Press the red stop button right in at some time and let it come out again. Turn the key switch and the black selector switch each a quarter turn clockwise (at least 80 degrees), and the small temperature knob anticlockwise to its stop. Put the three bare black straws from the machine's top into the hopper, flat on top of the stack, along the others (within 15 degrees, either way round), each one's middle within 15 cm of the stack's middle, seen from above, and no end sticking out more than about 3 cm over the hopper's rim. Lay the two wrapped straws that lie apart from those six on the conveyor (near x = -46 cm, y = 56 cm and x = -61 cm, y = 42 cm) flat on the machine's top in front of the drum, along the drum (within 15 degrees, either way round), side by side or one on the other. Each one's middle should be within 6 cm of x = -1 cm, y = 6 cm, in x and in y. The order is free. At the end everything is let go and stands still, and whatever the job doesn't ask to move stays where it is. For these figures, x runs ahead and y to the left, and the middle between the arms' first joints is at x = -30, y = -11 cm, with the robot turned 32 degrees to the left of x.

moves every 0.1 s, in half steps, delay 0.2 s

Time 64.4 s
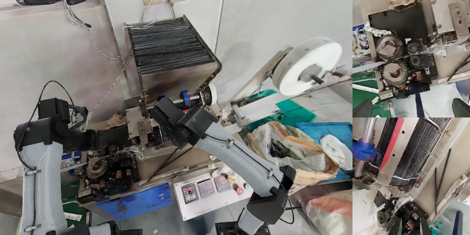C549 R494634345487583554565548441023 L419632334495590544600502507092

R463582478471506504500
R461584476469506504500
R457594476467506503500
R465582477471504502500
R465584477472502500500
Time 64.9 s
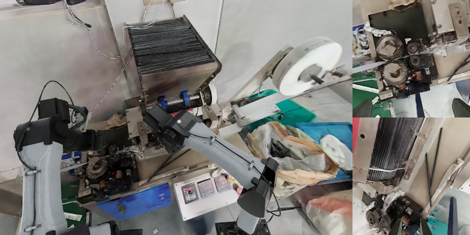C549 R487648343488591539563537432023 L419632334495590544600502507092

R463584474472500498500
R459596474470498496500
R467582475474498496500
R467580475477494495500
R465582477479492495500
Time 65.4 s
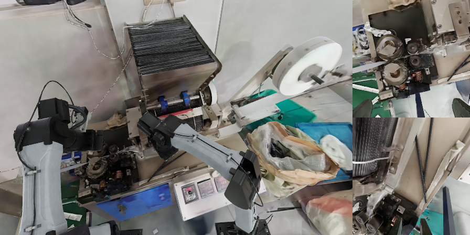C549 R481661341489596526563527427023 L419632334495590544600502507092

R459594476477488493500
R471574478481490493500
R469570477481486491500
R462568480485480492500
R456580482483476489500
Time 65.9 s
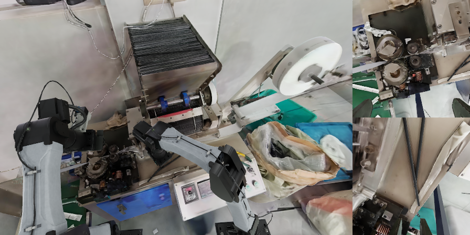C549 R476676338494599512568513427023 L419632334495590544600502507092

R466562483487480492500
R470556484489482494500
R469548487490484497500
R469552487490484497500
R474554484491484495500
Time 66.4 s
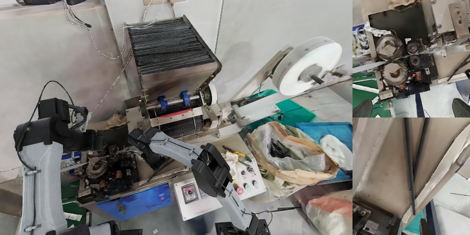C549 R470689337499600504576504435023 L419632334495590544600502507092

R480538485492488497500
R483528489496492501500
R487524492499494504500
R489528492
R500534486
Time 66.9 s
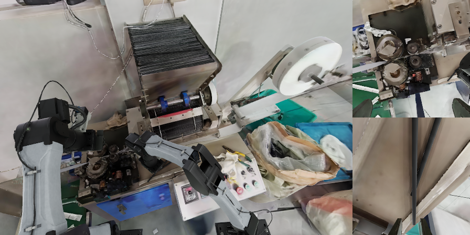C549 R467696337501600501579500439023 L419632334495590544600502507092

R505536482496496497500
R505538482
R507538481
R505530482496498499500
R507526483
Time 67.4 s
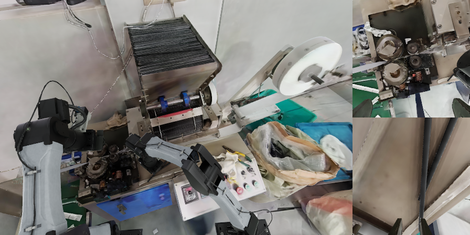C549 R465699337498600503580504440022 L419632334495590544600502507092

R509520481494498497500
R505512482
R502510484
R504510484
R502510484
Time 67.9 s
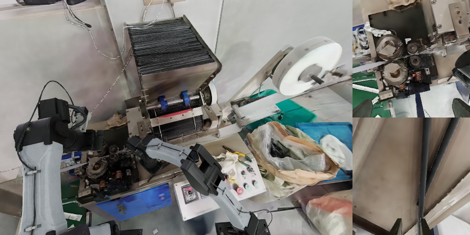C549 R466701337498600503580503440022 L419632334495590544600502507092

R502510484
R504510484
R504510484
R504510484
R504510484
R504510484
R502510484
R504510484
R502510484
R504510484
R504510484
R504510484
R504510484
R504510484
R502508486
R499502492
R499498496
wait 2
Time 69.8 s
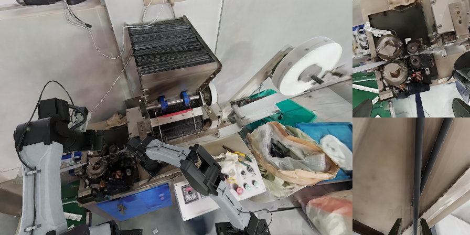C549 R466703335499600501580501440022 L419632334495590544600502507092

R495502493500500500492
R494506487500500498492
R492508485
R497512490498502498500
R503518494499502496500
R506524499497504493500
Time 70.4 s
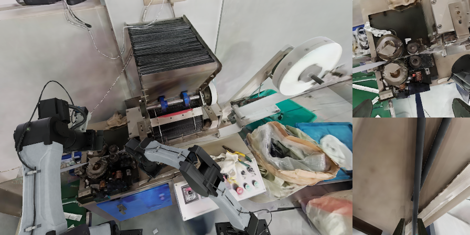C549 R465703333499600501582501442015 L419632334495590544600502507092

R508528497497504493500
R506528499497504493500
R506524499497504493500
R506522499497504495484
R504518501499504496484
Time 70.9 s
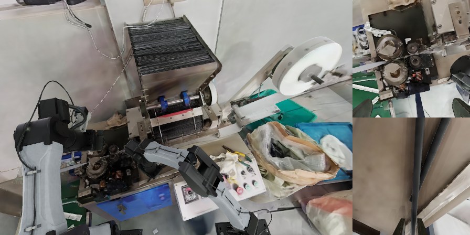C549 R465704333500600500582500442015 L419632334495590544600502507092

R504516501
R504516501
R504516501
R504516501
R504514501
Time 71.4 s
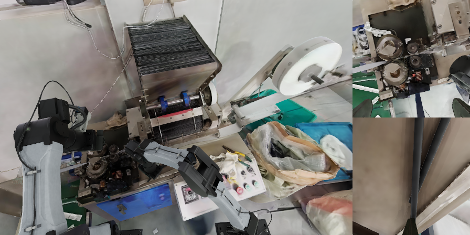C549 R465705333500600500582500442000 L419632334495590544600502507092

R504510501
R504510501
R504510501
R504510501
R504510501
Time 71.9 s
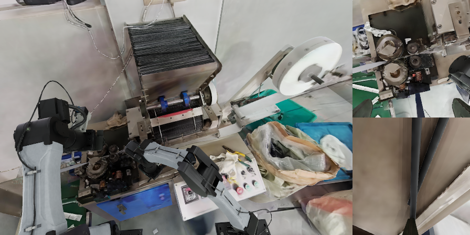C549 R466705333501600500581499441000 L419632334495590544600502507092

R504510501
R504508501
R504508501
R504508501
R504508501
R504508501
R497486504502500502500
R493466505505500507500
R493466505505500507500
R493468505505500507500
R493468505505500507522
R495468505505500507522
R495468505505500507515
R495468505505500507500
R495468503505500507500
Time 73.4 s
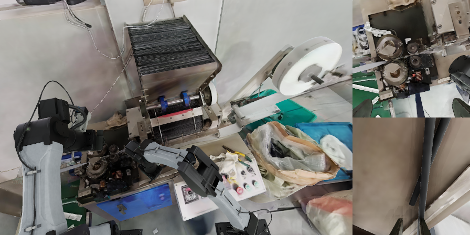C549 R465705333500600500581500441021 L419632334495590544600502507092

R495468503503500507500
R497468504503500507500
R495468503505500507500
R495468503503500507500
R497468504503500505500
R495468503505500507500
R495468505505500507500
R497468504503500507500
R495468503503500507500
R495468503503500507500
R495468505505500507500
R495468505505500507500
R495468503503500507500
R495468503503500507500
R495468503503500507500
R495468503505500507500
R495468503505500507500
R497468504503500505500
R497468504503500505500
R495468505505500507500
R493468505505500507500
R495468503503500507500
R495468503503500507500
R495468503503500507500
R495468503503500507500
R495468503503500507500
R491446507506500511500
R489422508510500516500
R489432508510500514500
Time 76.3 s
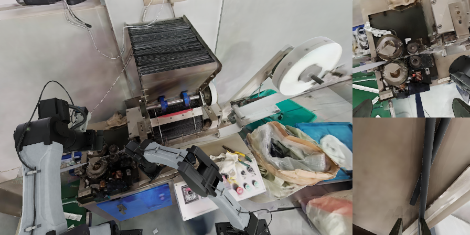C549 R465704333499600501580501441021 L419632334495590544600502507092

R493456505507500509500
R508484501
R521494495
R523512495499500496500
R512522498499498496500
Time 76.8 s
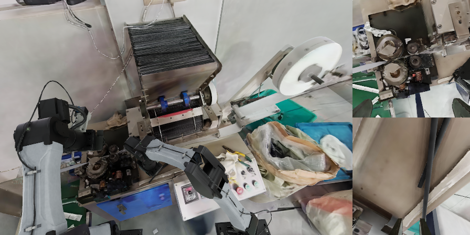C549 R465697333495600503580506441021 L419632334495590544600502507092

R506530501497498495500
R506534499497498493500
R506540499495498491500
R508546497495498491500
R508550497494498489500
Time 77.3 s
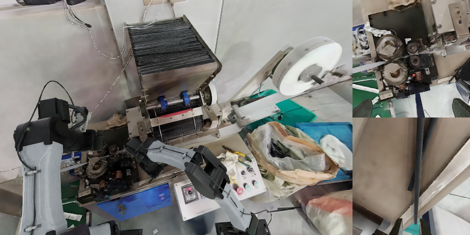C549 R467698332496600503580505441021 L419632334495590544600502507092

R508544497495498491500
R507542497495498491500
R508542497495498491500
R508546497495498491500
R508548497494498489500
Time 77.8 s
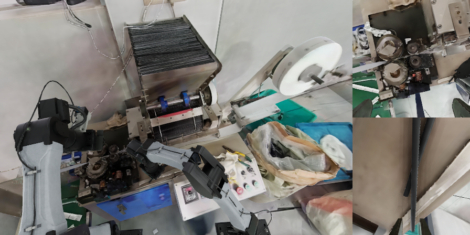C549 R467702332498600501580502441021 L419632334495590544600502507092

R508542497495498491500
R506534499497498493500
R504526499497498493500
R504526499497498493500
R504526501
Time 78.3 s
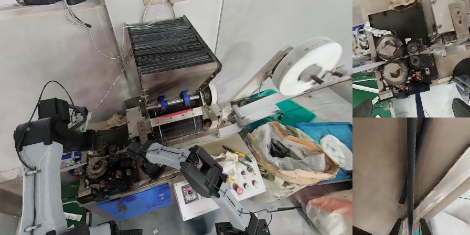C549 R468704331501600500580499441021 L419632334495590544600502507092

R504524501
R504524501
R504524501
R504526501
R504526501
R504526501
R504524501
R504524501
R504524501
R502524500
R504526501
R504526501
R504526501
R504524501
R504524501
R504524501
R502526500
R504526501
R504524501
R504526501
R504530499497498493500
R506536499495498493500
R508538499495500491500
R508542497495498491500
R508542497495498491500
R508540497495498491500
R508538497495498491500
R508538497495498491500
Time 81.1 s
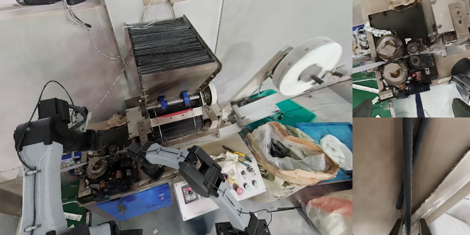C549 R468706331502600499580498441021 L419632334495590544600502507092

R508538497495498491500
R508538497495498491500
R508538497495498491500
R508536497495498493500
R508536497495498493500
R508536497495498491500
R508536497495498491478
R508536497495498493478
R508536497495498493494
R509536495495498491500
R509536495495498491500
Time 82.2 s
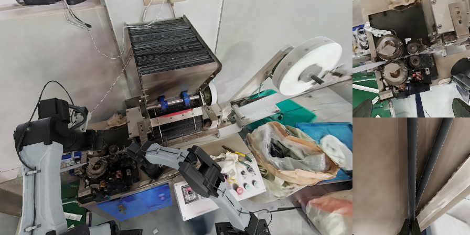C549 R468706331502600499580498441005 L419632334495590544600502507092

R508536497495498493500
R508536497495498493496
R509536495495498491496
R509536495495498491496
R508536497495498493496
R508536497495498493496
R509536495495498491496
R509536495495498491496
R508536497495498493496
R500500502502498500496
R491464507507498509496
R491454505508514511496
R492444503510532514496
R503430510508540511496
R513426520509544509496
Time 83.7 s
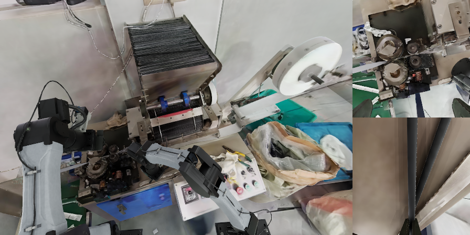C549 R468704331501600500578499437005 L419632334495590544600502507092

R536438533507540507496
R556450547507538507496
R566462550507532507496
R569474550507526505496
R566482550507520505496
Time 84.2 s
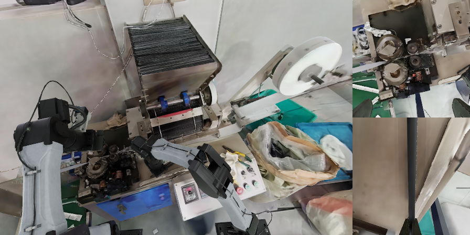C549 R476697336499600502560502420005 L419632334495590544600502507092

R567484550507518505496
R571484553507518507496
R571482553507516507496
R569482550507514507496
R568490548505512505496
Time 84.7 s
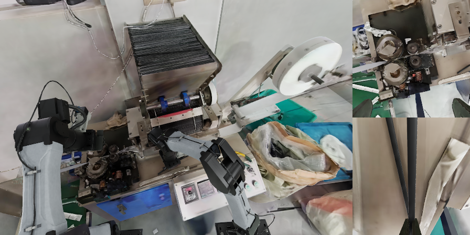C549 R490698345498600504547504412005 L419632334495590544600502507092

R568498544504510503496
R550498532504506503496
R532512515498502500496
R518524503494498497496
R511540494491496495496
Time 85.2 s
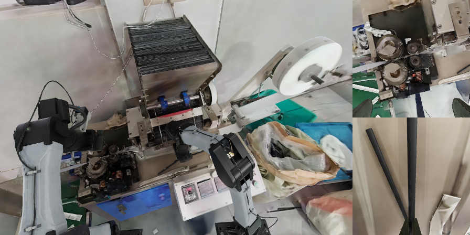C549 R503701353499600504538504407005 L419632334495590544600502507092

R514558490487496492496
R511552492487498492496
R509532493492498497496
R504514499496498499514
R504510501498498500514
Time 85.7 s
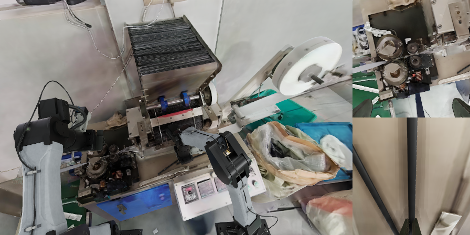C549 R504707352502600499539498408005 L419632334495590544600502507092

R504510501498498500510
R504510501
R504510501
R504510501
R497462510509498509500
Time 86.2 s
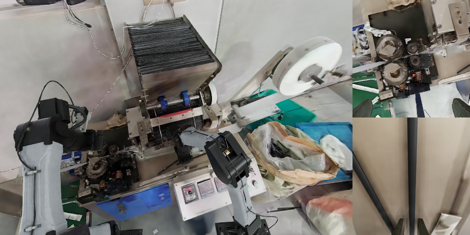C549 R504707352502600499539498408017 L419632334495590544600502507092

R489414521520500517500
R503396523520500515500
R515386524518500515500
R542420530511500508512
R559450537505498505512
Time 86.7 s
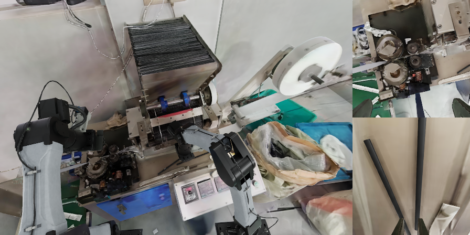C549 R506698354498600504539504408017 L419632334495590544600502507092

R542464530505496505506
R544466531505494505500
R550468530503494505500
R554468530503494505500
R564470535504496503500
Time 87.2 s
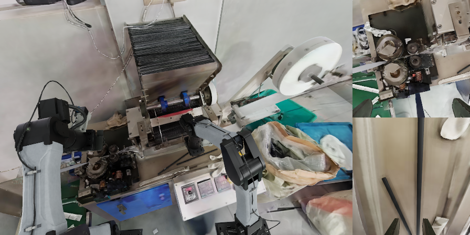C549 R518696359499600502537503407028 L419632334495590544600502507092

R564472535504494503500
R558472535504494503500
R561474539504492503500
R562478543504492503500
R559484541502492500500
